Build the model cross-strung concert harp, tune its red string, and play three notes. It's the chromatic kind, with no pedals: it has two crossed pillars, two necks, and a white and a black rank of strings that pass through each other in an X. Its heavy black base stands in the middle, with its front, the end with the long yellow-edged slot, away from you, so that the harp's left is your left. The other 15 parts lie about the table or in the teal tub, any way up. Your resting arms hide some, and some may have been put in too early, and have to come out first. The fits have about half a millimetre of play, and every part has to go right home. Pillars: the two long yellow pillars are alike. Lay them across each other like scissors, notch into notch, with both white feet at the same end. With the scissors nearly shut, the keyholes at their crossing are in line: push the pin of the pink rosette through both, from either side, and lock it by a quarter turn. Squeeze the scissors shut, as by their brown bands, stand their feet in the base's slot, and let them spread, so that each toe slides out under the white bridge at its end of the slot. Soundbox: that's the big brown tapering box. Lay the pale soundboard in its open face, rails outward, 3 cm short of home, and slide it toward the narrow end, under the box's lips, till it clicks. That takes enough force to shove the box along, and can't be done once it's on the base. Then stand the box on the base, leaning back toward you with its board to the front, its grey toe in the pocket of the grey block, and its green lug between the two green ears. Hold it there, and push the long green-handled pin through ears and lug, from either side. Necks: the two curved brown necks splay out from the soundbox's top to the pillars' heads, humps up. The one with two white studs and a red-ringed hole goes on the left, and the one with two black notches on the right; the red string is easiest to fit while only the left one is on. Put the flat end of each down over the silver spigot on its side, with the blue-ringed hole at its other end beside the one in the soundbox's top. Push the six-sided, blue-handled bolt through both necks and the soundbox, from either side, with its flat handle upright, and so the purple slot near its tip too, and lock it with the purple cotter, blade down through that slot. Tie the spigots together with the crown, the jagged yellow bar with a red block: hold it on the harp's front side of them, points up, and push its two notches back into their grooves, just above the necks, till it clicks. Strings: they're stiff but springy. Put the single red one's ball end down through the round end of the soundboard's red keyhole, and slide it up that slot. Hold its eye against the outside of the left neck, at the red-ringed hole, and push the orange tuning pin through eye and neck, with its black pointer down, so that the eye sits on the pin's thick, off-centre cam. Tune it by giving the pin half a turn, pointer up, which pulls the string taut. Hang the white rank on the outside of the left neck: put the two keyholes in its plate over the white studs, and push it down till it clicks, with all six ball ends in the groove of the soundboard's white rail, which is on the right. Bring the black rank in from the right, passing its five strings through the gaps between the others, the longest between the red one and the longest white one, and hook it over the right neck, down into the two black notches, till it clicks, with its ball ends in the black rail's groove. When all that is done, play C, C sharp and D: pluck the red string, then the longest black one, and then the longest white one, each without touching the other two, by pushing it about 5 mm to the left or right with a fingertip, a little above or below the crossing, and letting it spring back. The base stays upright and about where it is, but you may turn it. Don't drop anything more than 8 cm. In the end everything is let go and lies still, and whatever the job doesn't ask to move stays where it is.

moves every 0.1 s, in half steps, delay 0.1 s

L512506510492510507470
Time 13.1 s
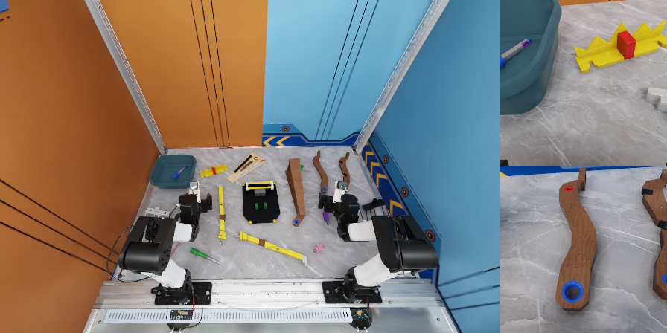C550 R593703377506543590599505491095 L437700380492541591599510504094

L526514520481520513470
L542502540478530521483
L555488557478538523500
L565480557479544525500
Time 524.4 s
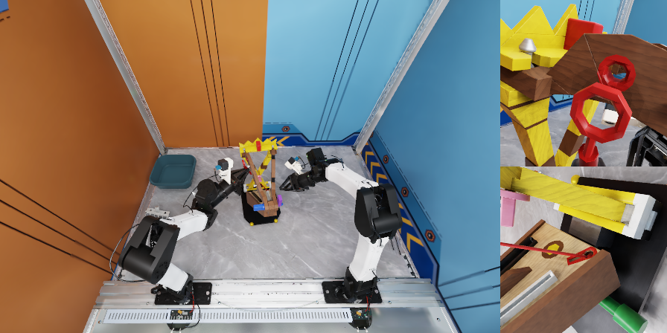C550 R536689376424564505562571535038 L497653378573488568564478427009

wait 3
L500502500496500501492
hold
L500500500494500502492
L500496500
L500494500
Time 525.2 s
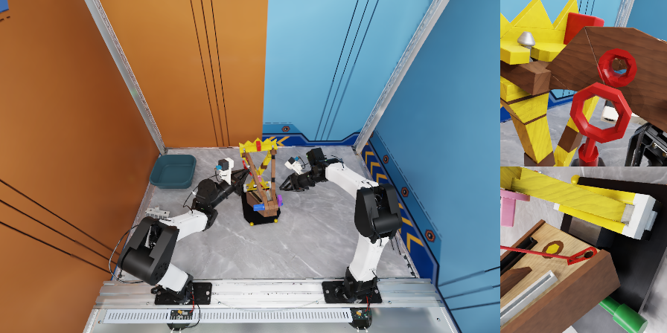C550 R536689376424564505562571535038 L497654378573490568565477427009

L500490500496500501492
L500490500
L500488500
L502490499499502503492
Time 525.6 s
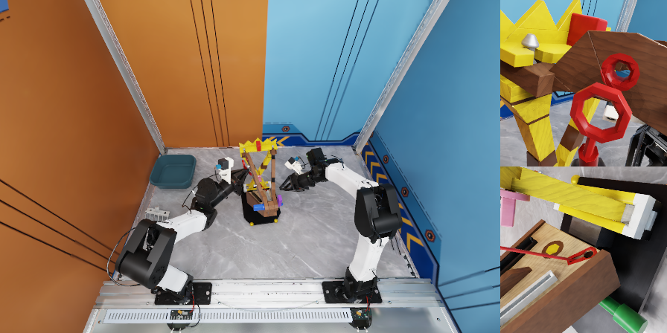C550 R536689376424564505562571535038 L496653378572492569566477428009

L501492502
L503492501497502503492
L503490501
L503490501499502503492
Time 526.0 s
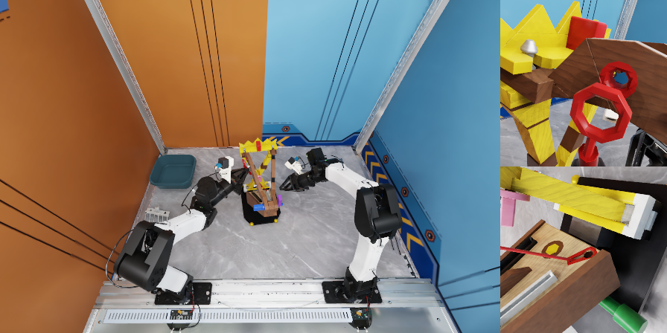C550 R536689376424564505562571535038 L496652378572494569566477429009

L503492501499502503492
L504490501
L507490502499502504492
L506490500
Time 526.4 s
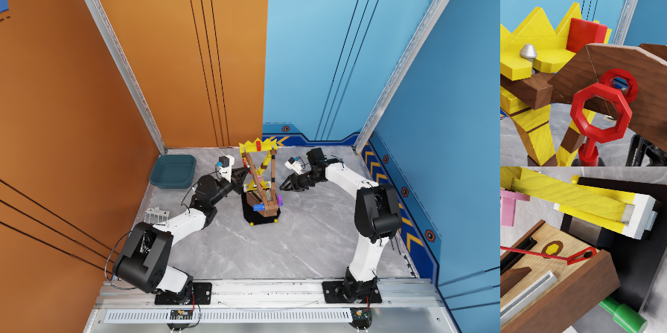C550 R536689376424564505562571535038 L496652379572495569566478429009

L506490500
L502494499
L502494499
L502494499
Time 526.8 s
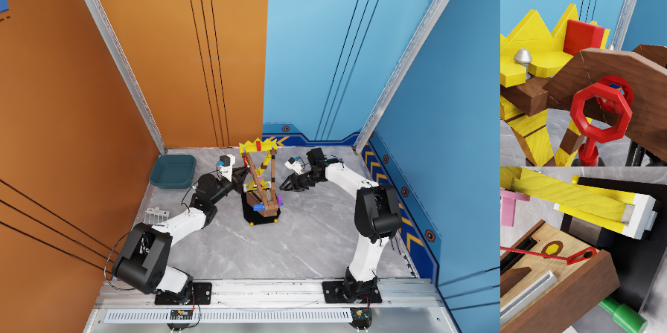C550 R536689376424564505562571535038 L497651379572496569567478429009

L502494499
L502494499
L502494499
L502496499
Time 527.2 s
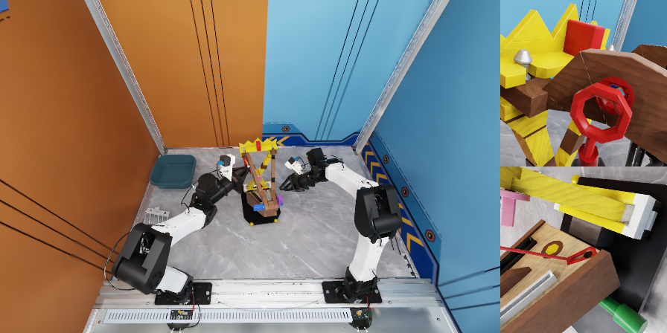C550 R536689376424564505562571535038 L497651379572497569567478429009

L502496499
hold
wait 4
R494490506513494506478
R490482512524488513478
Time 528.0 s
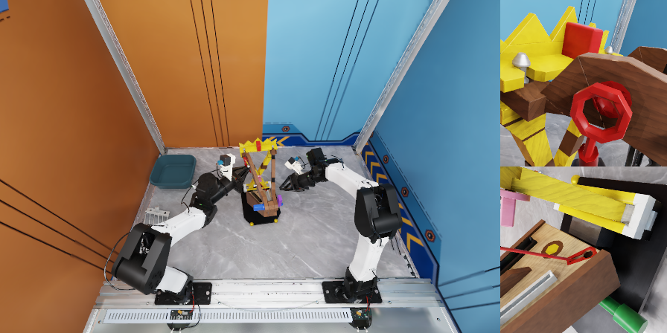C550 R535688376424564505562571535033 L497651379573496569566478428009

R485472516536482517488
R485466516544478520500
R485464512548476521500
R488462509551476522500
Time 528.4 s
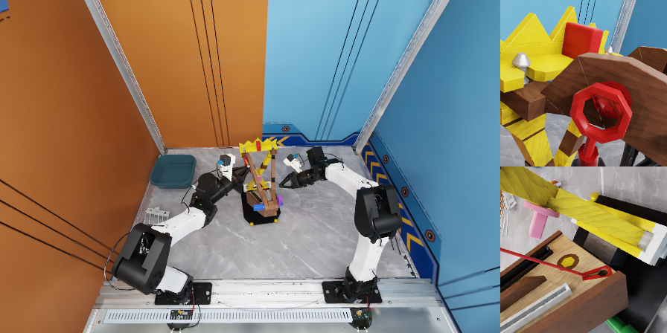C550 R533686378419559507555569547017 L497651379573496569566478428009

R489458504552476521500
R491452505554476521500
R493450505557478522500
R496450506557478522500
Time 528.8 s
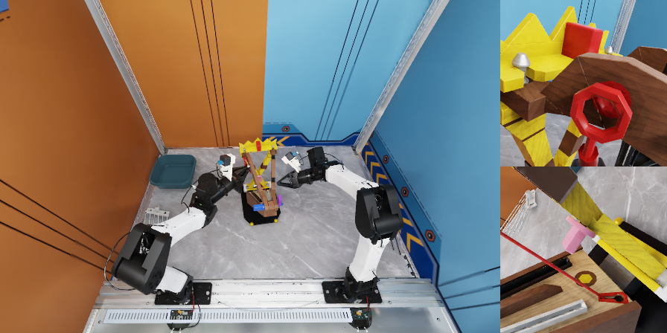C550 R530681379412547508539561569017 L497651379573496568566478428008

R493460505557478522500
R490466508556478520500
R485480505556476520500
R482492504554476521500
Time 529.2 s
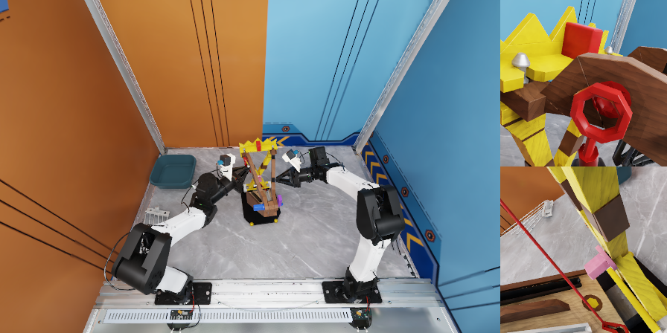C550 R528677380408537509527547584017 L497651379573496568566479428008

R477506502554474519500
R477522500549474518500
R476534498547474517500
R476540492542476517500
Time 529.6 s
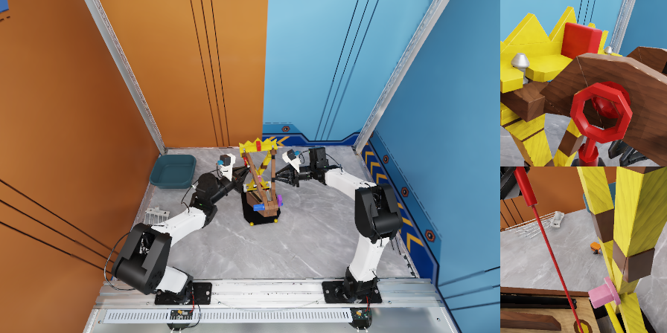C550 R525674382403524506511522597017 L497651379573496568566479428008

R482532492532482512500
R486528492527486509500
R491526493522488509500
R490532491520488508500
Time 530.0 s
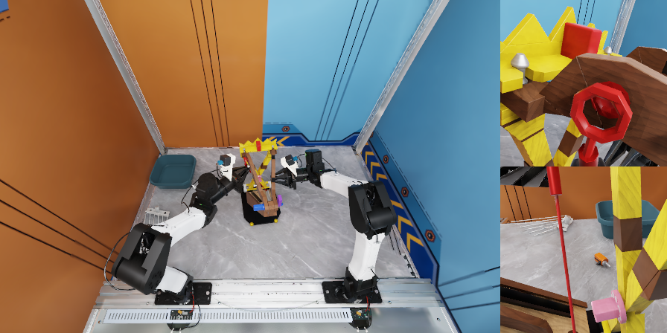C550 R522676381402517500501505600017 L497651379573496568566479428008

R492542490513490506500
R492546490508492505500
R495540491503494503500
R498534494
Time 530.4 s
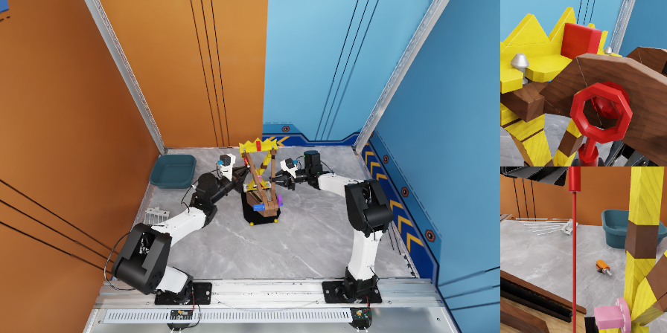C550 R521678381401513496496496600017 L497650379573496568566479428008

R499528496
R499526496
R499528498
R499528498
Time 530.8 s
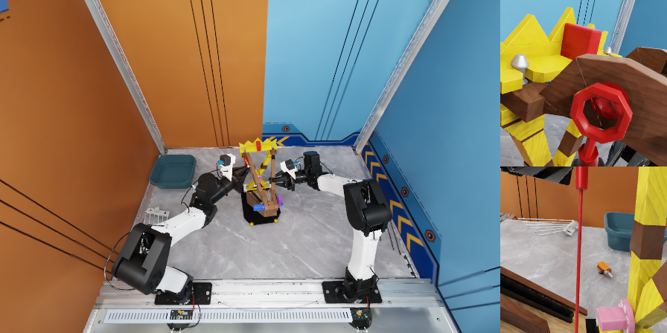C550 R521678380401512495494494600017 L497650379573496568566479428008

R501528497495502498500
R501520497
R500510500
hold
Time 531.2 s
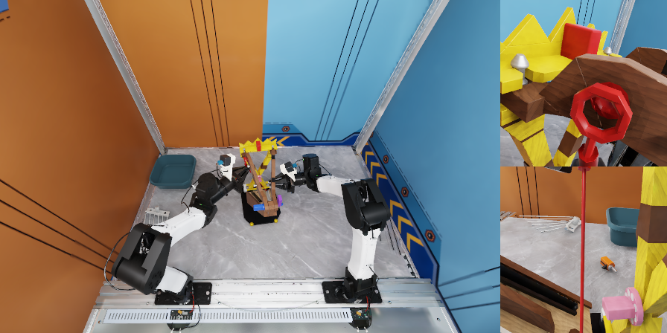C550 R521681380401513494494497600017 L497650379573496568566479428008

hold
hold
hold
R491500505
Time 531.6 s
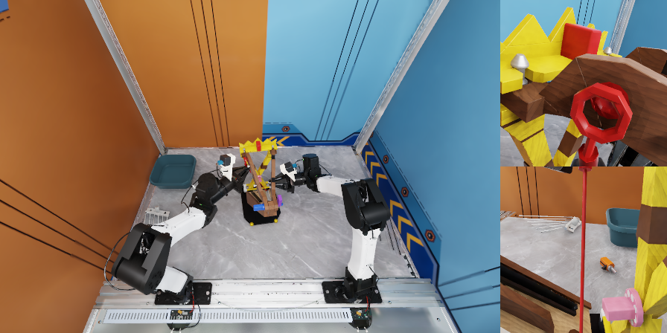C550 R521681380401513494494496600017 L497650379573496568566479428008

R483500506501504497500
R472502506
R468502505
R479504506
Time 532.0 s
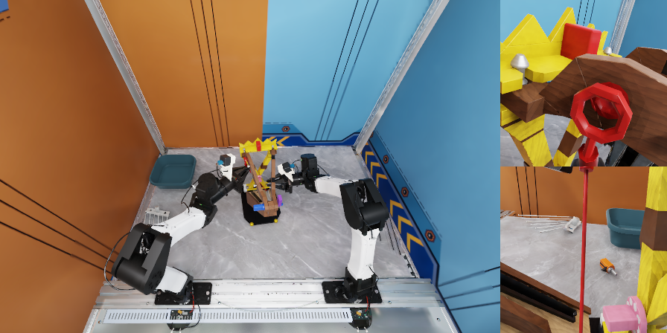C550 R518681379401513494494495600017 L497650379573496568566479428008

R483504506
R485504505
R486504503
R484506502
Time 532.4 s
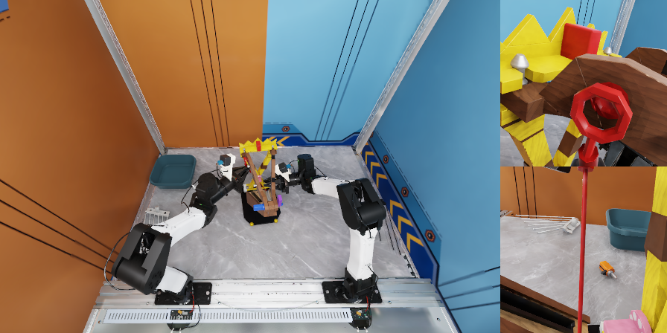C550 R514682379401514495494494600017 L497650379573496568566479428008

R484504504
R485504505
R485504505
R489504506
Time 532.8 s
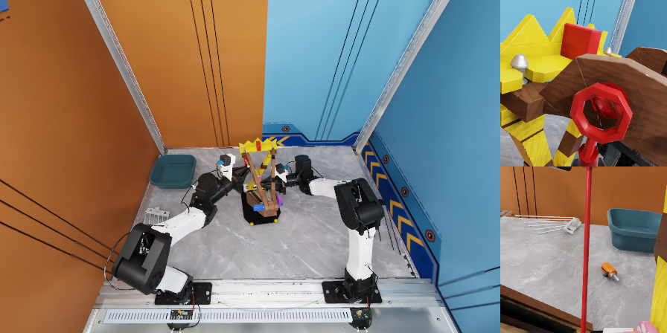C550 R512682379401514495494495600017 L497650379573496568566479428008

R494502506
R498500507
R500498506
R502498506
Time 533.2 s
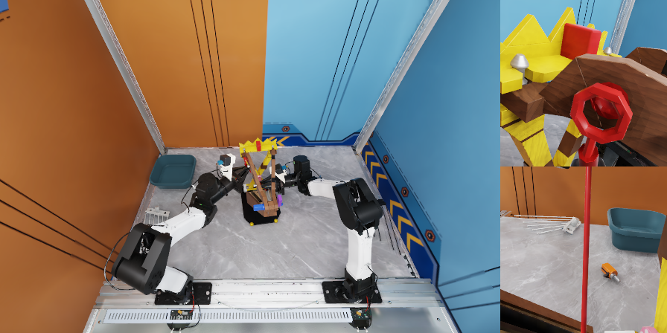C550 R510683379401514495494495600017 L497650379573496568566479428008

R501500504
hold
hold
hold
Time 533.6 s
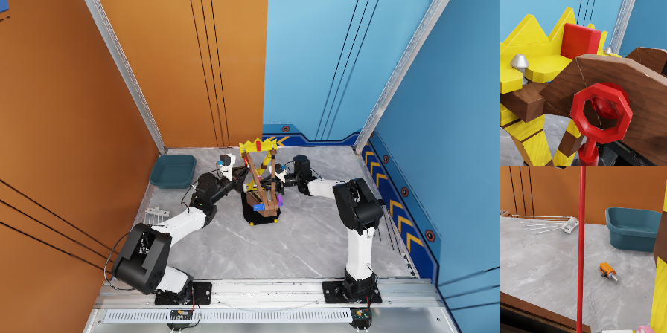C550 R510683379401514496495495600017 L497650379573496568566479428008

hold
hold
R500500500500500500484
R500500500500500500484
hold
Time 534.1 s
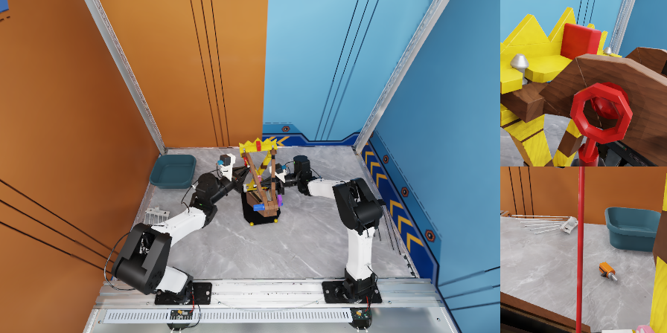C550 R510683379401514496496496600003 L497650379573496568566479428008

hold
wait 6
L500500500500500500520
L500500500500500500520
L500502500500500500516
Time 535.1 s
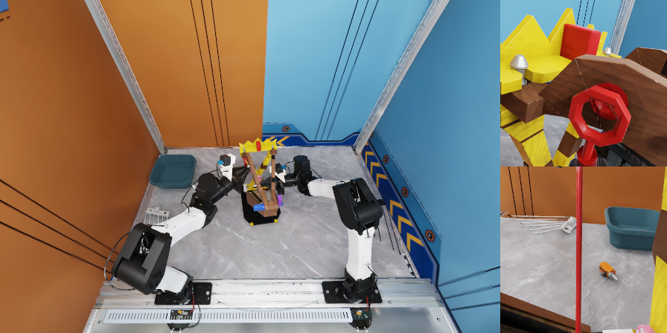C550 R510683379401514496496496600001 L497650379573496568566479428019

L500506500
L500508500
L500508500
L500508500
L500508500
L500508500
L500508500
L500508500
L500508500
L500508500
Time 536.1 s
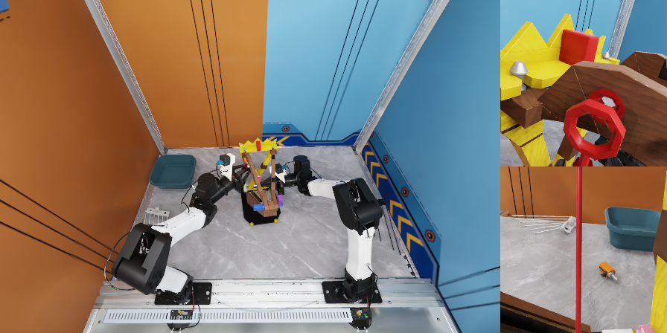C550 R510683379401514496496496600001 L497650379573495568566479428027

L500506500
hold
hold
hold
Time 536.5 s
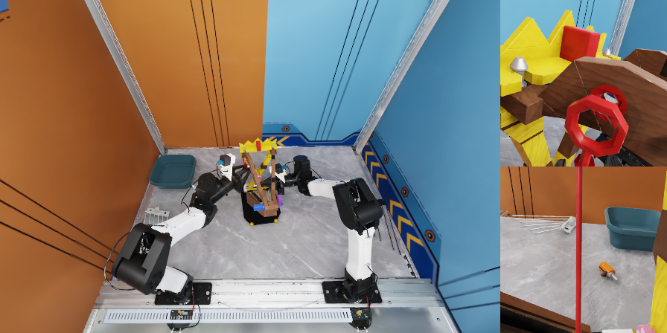C550 R510683379401514496496496600001 L497650379573496568566479428027

hold
L486504484500502500517
L471506468498502501517
L458514456498504505509
L450512450501504508500
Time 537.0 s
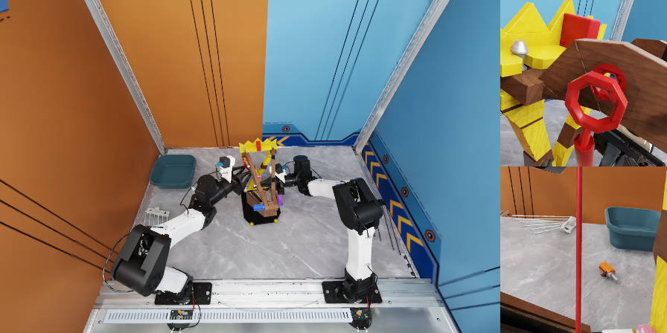C550 R510683379401514496496496600001 L496652376573498568566478428043

L451530475503504520500
L454556497502504533500
L460578519496506542500
L465588526493508545500
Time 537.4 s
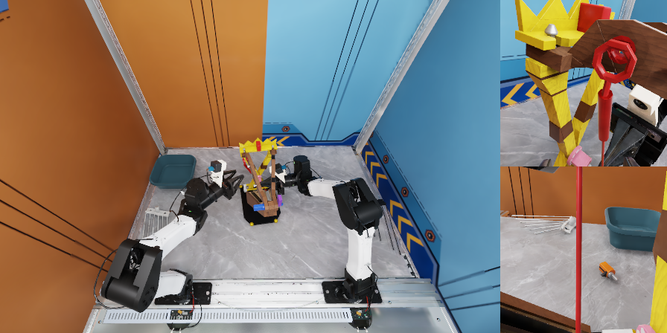C550 R510683379401514496496496600001 L487655374572503569568484429044

L474578527495510538500
L471568525496512536500
L466564523498514535500
L464560524497514533500
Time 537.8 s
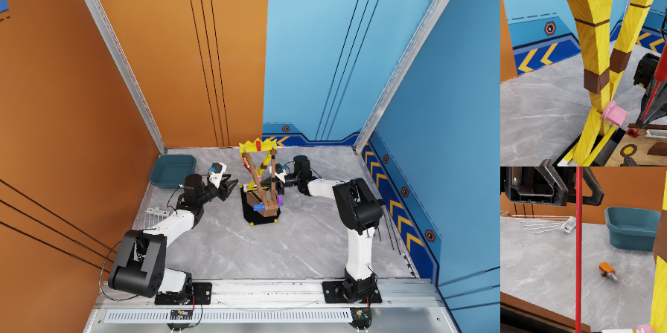C550 R510683379401514496496496600001 L481669379571521567570492429044

L460566519496518531500
L458570513494520530500
L457568509495522527500
L455566504494524524500
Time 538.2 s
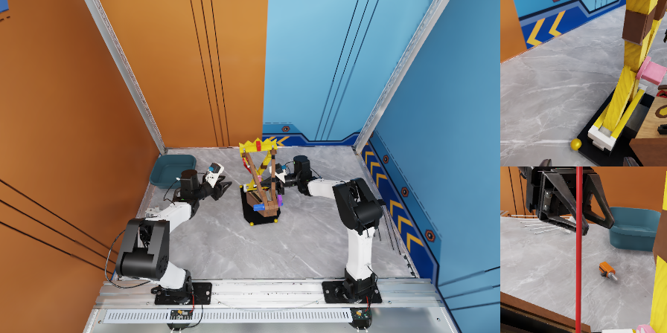C550 R510683379401514496496496600001 L473679384569534563567500426044

L452564498494526519500
L453560494494526517500
L449558489493526511500
L448556485494528506500
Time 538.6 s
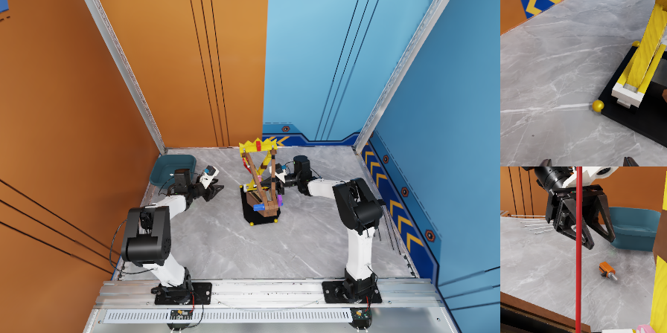C550 R510683379401514496496496600001 L464689387569545557562504422044

L449552482493528505500
L446548479496528499500
L444544476497526492500
L447538472498524488500
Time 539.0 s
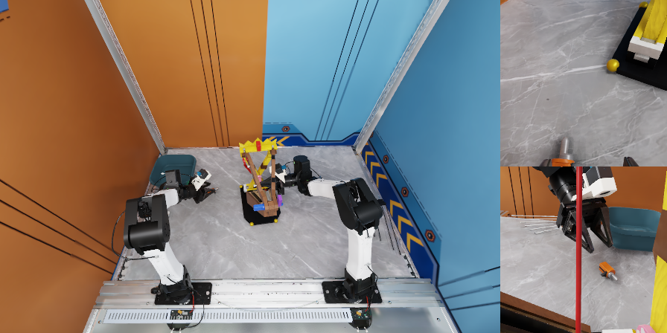C550 R510683379401514496496496600001 L453698388571550550556505417044

L454530472499520485500
L464518473501518485500
L474510475502516482500
L479506478502512482500
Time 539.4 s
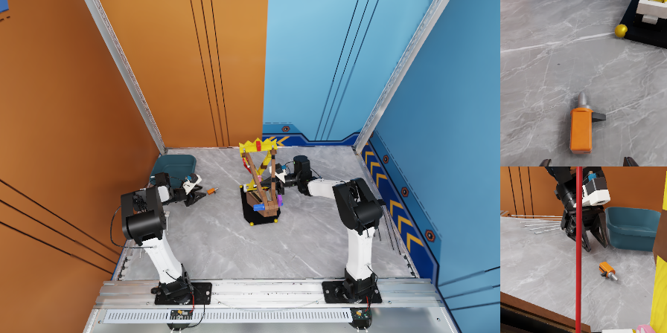C550 R510683379401514496496496600001 L442704387574549547551504414044

L492502479500510483500
L497500480498508484500
L496496484498506484500
L493498488498504484500
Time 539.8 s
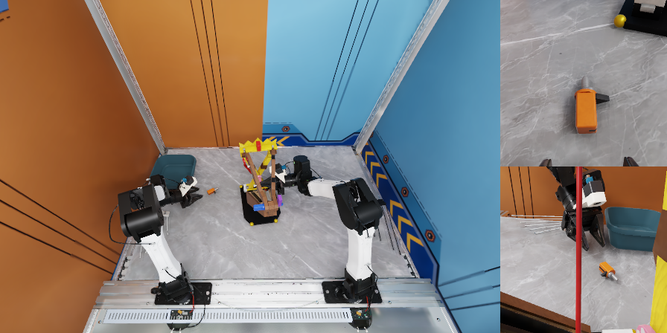C550 R510683379401514496496496600001 L439706386576547546549505413044

L491500486496502484500
L493500486496502482500
L495498487496502482500
L498496488496502482500
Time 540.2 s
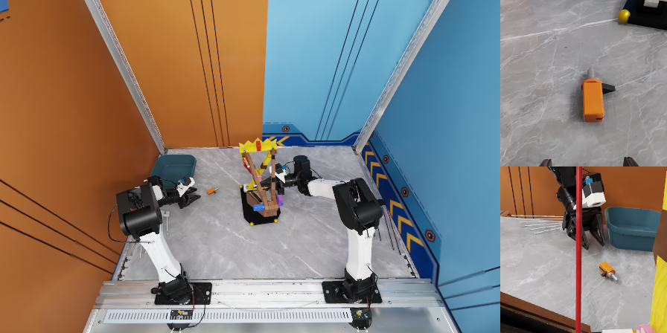C550 R510683379401514496496496600001 L436707386576546546550505413044

L502494487496504484500
L506494487496504484500
L510494486496504484500
L510494486496502484500
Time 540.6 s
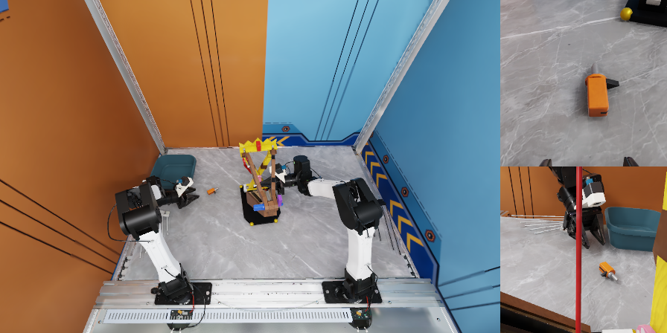C550 R510683379401514496496496600001 L434707386576546546550505413044

L510494486496502484500
L510494486495502485500
L510496486495502485500
L507498489496502489500
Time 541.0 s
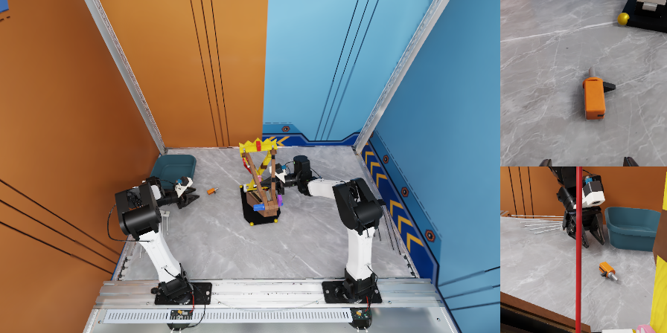C550 R510683379401514496496496600001 L435706385578543546549503413044

L504498494498502494500
hold
hold
hold
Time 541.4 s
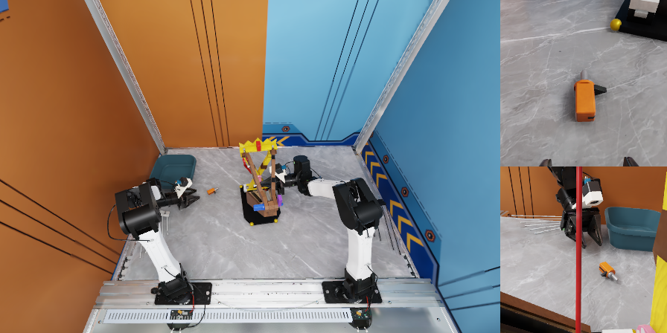C550 R510683379401514496496496600001 L436706384580541544549500413044

hold
hold
hold
hold
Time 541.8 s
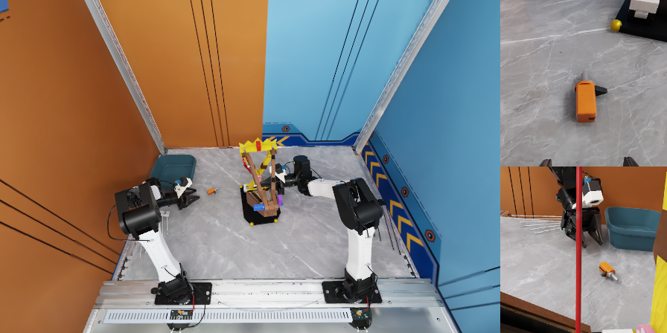C550 R510683379401514496496496600001 L435706384580541544549500413044

hold
L509508514499496509500
L521516529498492518500
L534520530497494520500
L546520526497496520500
L528508519500496517500
